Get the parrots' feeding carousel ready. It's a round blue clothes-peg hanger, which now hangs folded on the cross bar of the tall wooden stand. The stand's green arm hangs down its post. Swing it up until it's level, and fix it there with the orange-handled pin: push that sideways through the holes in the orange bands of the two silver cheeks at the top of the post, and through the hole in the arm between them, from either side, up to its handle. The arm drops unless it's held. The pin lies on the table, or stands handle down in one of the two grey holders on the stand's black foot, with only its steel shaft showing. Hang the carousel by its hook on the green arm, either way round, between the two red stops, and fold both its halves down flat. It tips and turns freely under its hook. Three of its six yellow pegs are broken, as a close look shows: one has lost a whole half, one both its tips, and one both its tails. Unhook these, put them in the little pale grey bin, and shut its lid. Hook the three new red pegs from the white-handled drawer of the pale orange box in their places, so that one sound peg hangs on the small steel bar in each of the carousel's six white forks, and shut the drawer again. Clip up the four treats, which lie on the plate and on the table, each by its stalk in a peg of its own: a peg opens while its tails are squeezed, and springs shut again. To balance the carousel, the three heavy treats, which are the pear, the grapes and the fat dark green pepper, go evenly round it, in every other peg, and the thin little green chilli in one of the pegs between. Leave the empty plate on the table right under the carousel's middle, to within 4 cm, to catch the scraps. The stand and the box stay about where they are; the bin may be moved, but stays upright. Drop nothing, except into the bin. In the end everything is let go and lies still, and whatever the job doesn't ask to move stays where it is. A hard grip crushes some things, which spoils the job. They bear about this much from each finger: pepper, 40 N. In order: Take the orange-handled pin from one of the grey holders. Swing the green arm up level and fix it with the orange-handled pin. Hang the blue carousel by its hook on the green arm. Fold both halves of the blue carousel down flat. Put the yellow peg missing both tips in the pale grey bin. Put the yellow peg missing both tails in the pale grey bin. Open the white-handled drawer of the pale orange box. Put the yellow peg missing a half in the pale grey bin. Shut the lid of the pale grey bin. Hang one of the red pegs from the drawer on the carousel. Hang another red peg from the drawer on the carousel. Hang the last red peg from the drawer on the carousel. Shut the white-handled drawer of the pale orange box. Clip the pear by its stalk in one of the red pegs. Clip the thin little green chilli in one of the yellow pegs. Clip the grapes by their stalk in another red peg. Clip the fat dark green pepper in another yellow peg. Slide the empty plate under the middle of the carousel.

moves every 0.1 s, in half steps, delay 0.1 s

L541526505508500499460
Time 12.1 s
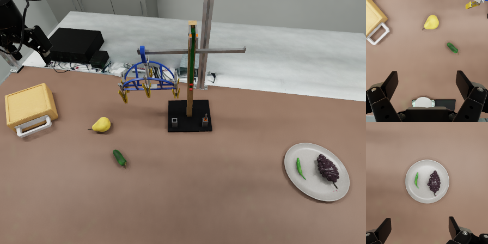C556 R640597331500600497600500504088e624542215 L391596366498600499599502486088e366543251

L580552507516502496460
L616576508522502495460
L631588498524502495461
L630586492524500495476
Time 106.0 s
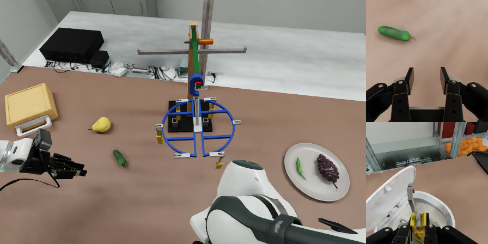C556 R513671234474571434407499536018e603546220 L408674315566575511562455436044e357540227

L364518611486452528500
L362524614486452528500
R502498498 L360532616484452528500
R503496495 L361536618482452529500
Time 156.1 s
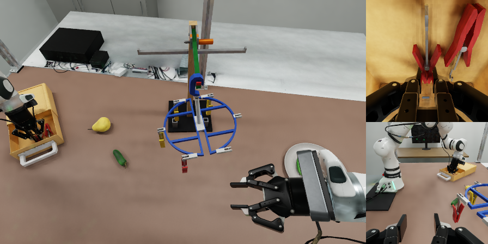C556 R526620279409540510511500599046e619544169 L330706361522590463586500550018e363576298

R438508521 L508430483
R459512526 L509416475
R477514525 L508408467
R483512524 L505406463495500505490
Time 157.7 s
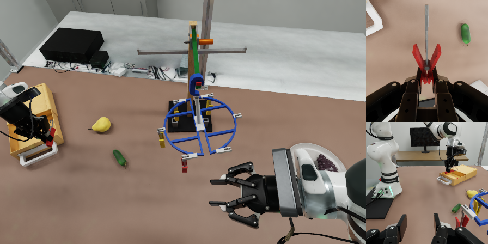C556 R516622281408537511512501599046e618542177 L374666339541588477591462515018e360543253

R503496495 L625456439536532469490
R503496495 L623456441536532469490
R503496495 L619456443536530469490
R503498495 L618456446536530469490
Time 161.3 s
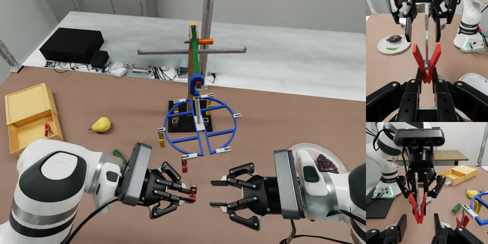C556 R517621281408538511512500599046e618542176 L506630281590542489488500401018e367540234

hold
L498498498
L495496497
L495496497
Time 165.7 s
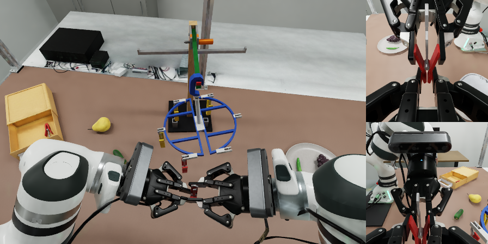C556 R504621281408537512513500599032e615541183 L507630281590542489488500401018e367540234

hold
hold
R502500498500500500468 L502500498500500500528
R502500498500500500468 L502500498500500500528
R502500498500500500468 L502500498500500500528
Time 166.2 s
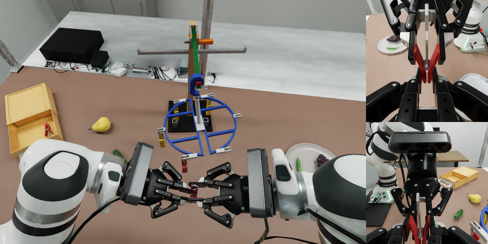C556 R504621281408537512513500599030e615541183 L507630281590542489488500401023e367540234

R502500498500500500473 L500500498500500500518
R502498498500500500482 L500502498500500500506
R500496498500500500482
R500496500500500500482
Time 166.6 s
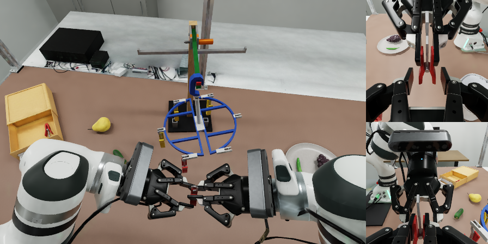C556 R504621281408538512513500599018e615541183 L507630281590542489488500401046e367540234

hold
hold
hold
hold
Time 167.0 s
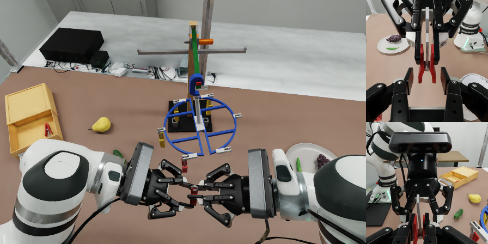C556 R504620281408538512513500599018e615541182 L507630281590542489488500401046e367540234

hold
R546502494 L462500503
R591502488 L423500511500498502500
R633500484 L385508528493492507482
R657500483 L356510540487486512482
R644506519500494498490 L343512550480478517484
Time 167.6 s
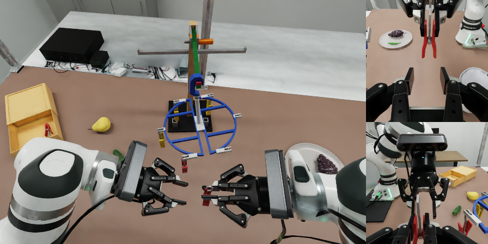C556 R515621281408537512513500599018e618542178 L500634284589545490490498400036e364540233

R620516554497490496490 L342516554474472520500
R590528595495486497490 L344522558473468522500
R568542626494484497490 L349528561473464524500
R552552648494480497490 L351532565473462526500
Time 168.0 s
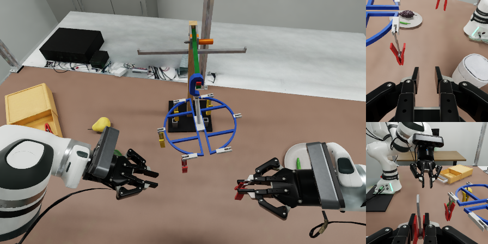C556 R535620286407537510511500599018e620542176 L479638295584554496505485401028e355540229

R546562663494478497490 L354532566475460526500
R548568671494476499490 L354532568475458524500
R550568671494476499490 L354532570477458523500
R553568668494476499490 L356532568479456521500
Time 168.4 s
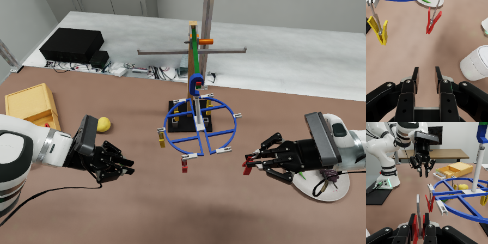C556 R543625305407537502503502600018e619540200 L459645306575566503526473407028e350541225

R555564664494478499490 L358532568479456521500
R556562662496478499490 L360532566481454521500
R558562660496478499490 L360532566483454521500
R536560643495478497490 L362532567483452521500
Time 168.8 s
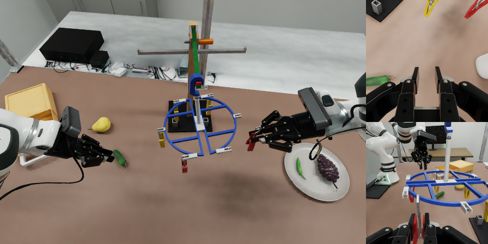C556 R551630327407537494495504600018e621546226 L439651318566575510549468419028e350541223

R515558625494480497490 L362534569485452520500
R479550584494484497490 L363538573485450520500
R454542547494488497490 L363544575487450520500
R459534522493492495490 L363550579487450520500
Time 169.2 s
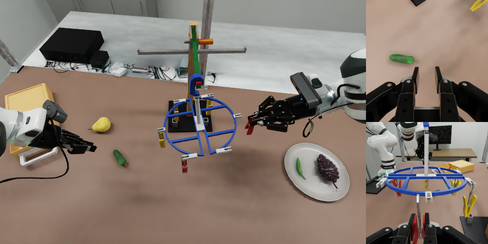C556 R553634342407536488488504599018e622555243 L419656329555581518570467437028e353541222

R473526508495494493490 L366550581489450520500
R491524511495498493490 L368548587489448520500
R506526513497500492490 L369546591491448519500
R510528515497500492490 L369544592492448517500
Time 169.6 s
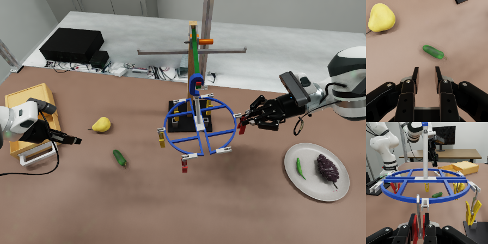C556 R547635342408535485486505599018e621557246 L399663339542587525586470459028e357540228

R510528513497500492490 L367544593494448517500
R508524513497500494490 L367546591496448517500
R504520512 L365546591496446515500
R501514510 L367546591498446514500
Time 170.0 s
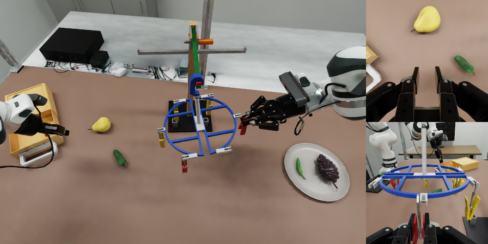C556 R549637343409538485486506599018e621558246 L380670351528591531596476485028e360540239

R499508506 L365544591500446514500
L365544593502446514500
L365544593504446512500
R497494496 L365544593506448511500
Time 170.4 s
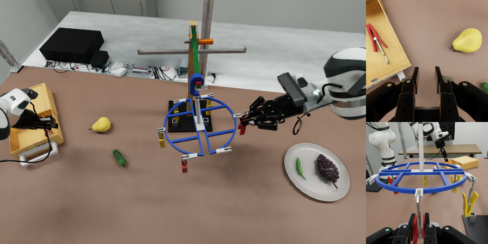C556 R549639345409538485486506599018e621559248 L360676363512592536598482512028e362543252

R499494496 L365544593508448511500
R501496496 L369546591510450511500
R501498496 L373548588510450511500
R501498496 L405562570507464509500
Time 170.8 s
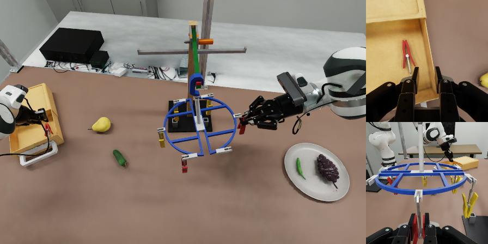C556 R548638345409538484486506599018e621560248 L341683374498592540592486537028e362549267

R501498496 L434576551505476507500
R501498496 L464558533505486505500
R501498496 L483534523504490501500
R501498496 L492508517506494499500
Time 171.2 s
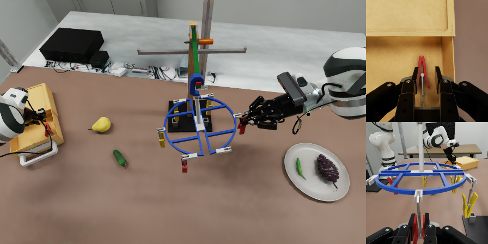C556 R548638345409538484486506599018e621560248 L332694380490591540588489547028e362556279

R501498496 L496488515506494499500
R501498496 L497482510506496499500
R501498496 L495484507504496499500
R501498496 L496488503
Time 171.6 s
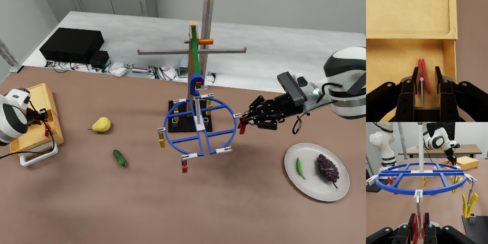C556 R548638345409538484486506599018e621559248 L331695382489591541587489548028e362558281

R501500496 L498490500
R501500496 L500492498
R501502496 L500494498
L501494496
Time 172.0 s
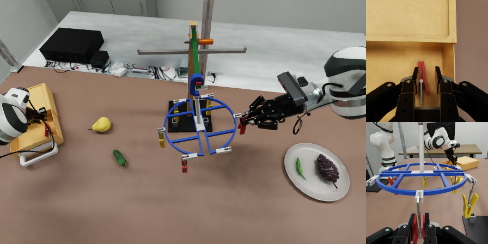C556 R548638344409538484486506599018e621559248 L331694383489590542586488549028e362558281

L501498496
L501500494
L501502494
L501502494
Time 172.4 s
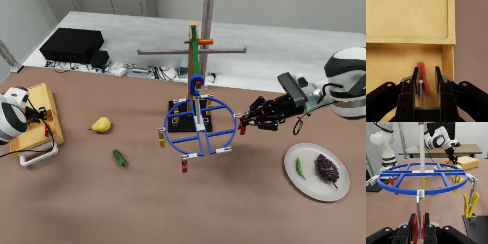C556 R549638344409538484486507599018e621559248 L331693383489590542586488549028e362557281

L503502494
L503502494
L503500495
L504500497
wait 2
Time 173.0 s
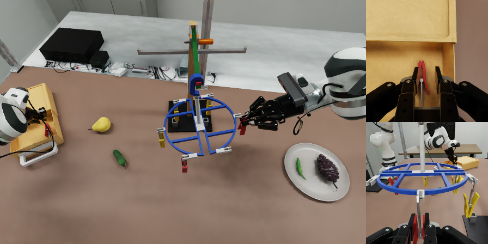C556 R549638344409538484486507599018e621559248 L331694382488590542586488549028e362557281

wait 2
R494498501500500502490 L498510498
R488498500 L497520496
R482498498499498504490 L497528494
R476498499 L495534497
R478498499 L494540501
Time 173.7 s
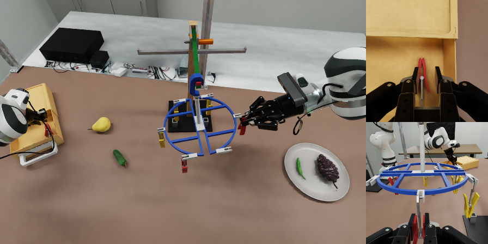C556 R548638344409538484486507599018e621559248 L332695381489591541586488549028e362557281

R480498501 L491542505
R482498502 L489548510
R484498502 L489550512503502506500
R484498504 L490550514503502506500
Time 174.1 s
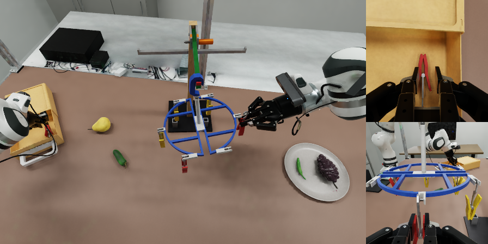C556 R547638343409538484485507599018e621559248 L332699379490591540585487550028e359559282

R486498504 L490548517503502506500
R487498506 L491540519
R489498506 L491530523
R489498506 L491522525
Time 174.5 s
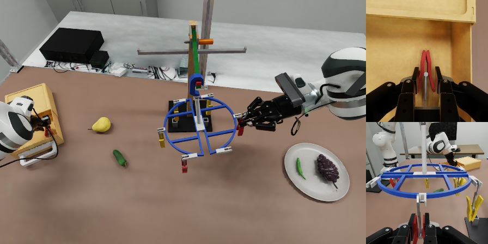C556 R546638343409537483484507599018e620559248 L332703378489591540585488551028e358561285

R491500507 L491518525505502503500
R493502507 L491518523505502503500
R495504507 L491518523
R497502506 L491520519
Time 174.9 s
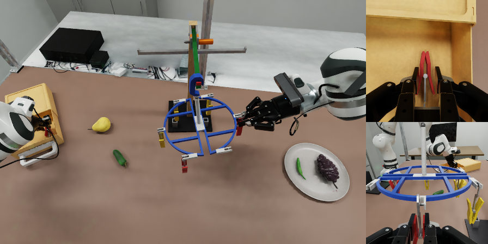C556 R545638343408536483485507599018e620559248 L332704379489591541585488551028e358562286

R497500506 L492516517
R497498505 L494512515
R496498503 L496510515
R496500503 L496510513
